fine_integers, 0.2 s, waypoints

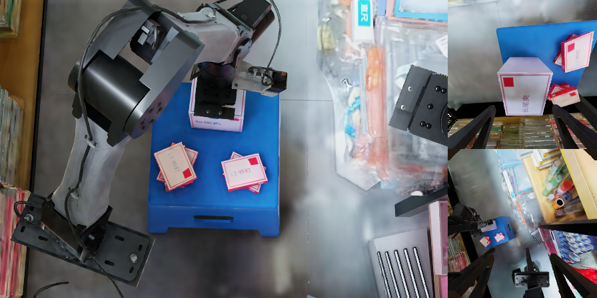R 277 -175 783, 46 0 -89, -1 -100 0, 92. L 327 129 399, -1 3 -100, -97 -26 1, 92. Camera -9 0 1459, 22 7 -97, 34 -94 1
27701,-17540,78330,30535,-102,7360,9200,32739,12906,39886,-24800,19005,477,9200

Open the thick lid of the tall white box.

27700,-17541,78331,30534,-102,7360,9200,33132,12411,40086,-24871,19036,97,9200
